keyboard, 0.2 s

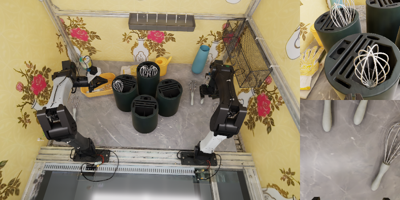R 341 766 499, 5 100 5, 100 -5 -4, 61. L -242 678 549, 87 36 33, 28 19 -94, 2. Camera 941, 1 85 53, 100 -1 0

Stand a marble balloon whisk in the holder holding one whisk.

R> d14 f10 k2 e3 l2 L> d2 f2 w4 e1 j1 x1
